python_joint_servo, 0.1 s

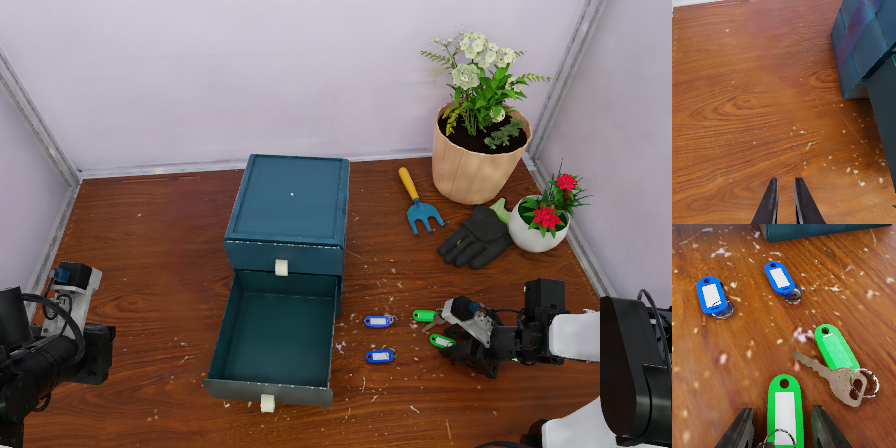R joints -13 84 20 -7 -53 -68, 238 -231 14, 38 71 -59, 89 -46 2, 36. L joints 12 37 47 -56 16 16, 209 303 190, 70 -13 -71, -19 -98 0, 13. Camera -115 4 776, 65 -6 -76, -9 -100 0
right.servo_j([-0.226, 1.461, 0.353, -0.128, -0.925, -1.183])
right.gripper.move(0.036)
left.servo_j([0.205, 0.647, 0.815, -0.981, 0.278, 0.285])
left.gripper.move(0.013)

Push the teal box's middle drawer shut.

right.servo_j([-0.139, 1.248, 0.447, -0.379, -0.827, -1.005])
right.gripper.move(0.037)
left.servo_j([-0.057, 0.566, 0.791, -1.044, 0.152, 0.180])
left.gripper.move(0.012)
